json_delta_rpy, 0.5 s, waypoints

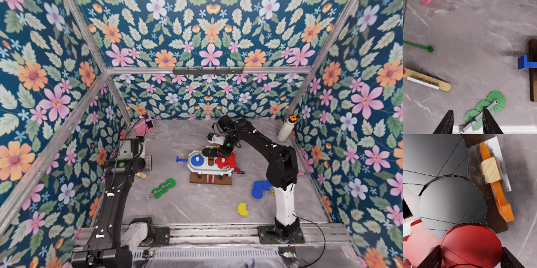R 383 -69 116, 8 17 -98, 89 -45 0, 59. L 270 316 213, 58 0 -82, 0 -100 0, 31. Camera -119 62 883, 64 -1 -77, -1 -100 0

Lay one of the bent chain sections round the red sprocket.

{"right": {"position": {"x": -1.1, "y": 0.7, "z": -0.2}, "rotation": {"roll": 0.1, "pitch": -0.3, "yaw": -0.4}, "grip": 0.73}, "left": {"position": {"x": -0.8, "y": -0.1, "z": -1.0}, "rotation": {"roll": 0.0, "pitch": 0.2, "yaw": 0.0}, "grip": 0.34}}
